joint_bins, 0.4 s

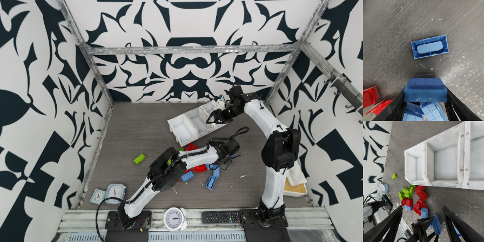R joints 13 119 111 -64 -36 -2, 430 -107 185, 11 63 -77, 37 -74 -55, 74. L joints -62 133 105 -41 -9 -18, 278 -149 38, 31 -23 -92, -65 -76 -3, 63. Camera -97 63 884, 61 0 -79, -1 -100 -1

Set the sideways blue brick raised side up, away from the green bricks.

107 136 134 96 104 86 175 139 80 49 210 135 169 143
